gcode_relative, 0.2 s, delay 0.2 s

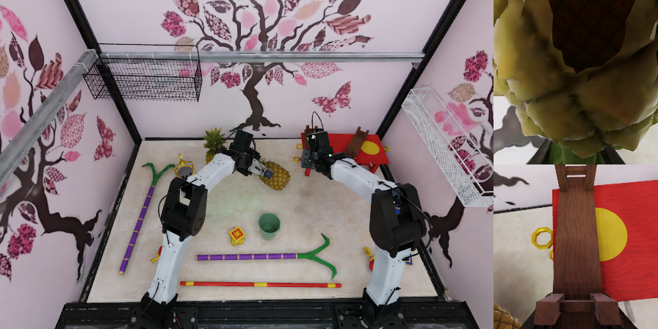R 521 -200 136, 71 -9 -69, -13 -99 -1, 48. L 540 22 87, 52 -41 -75, -59 47 -66, 39. Camera -118 65 880, 63 -1 -77, -1 -100 0

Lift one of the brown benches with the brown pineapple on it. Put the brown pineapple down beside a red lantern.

T1 G91 G1 X0.0 Y0.0 Z0.0 A0.0 B0.0 C0.0 S2.8
T2 G91 G1 X-21.6 Y16.2 Z3.2 A-0.8 B4.5 C2.4 S0.0
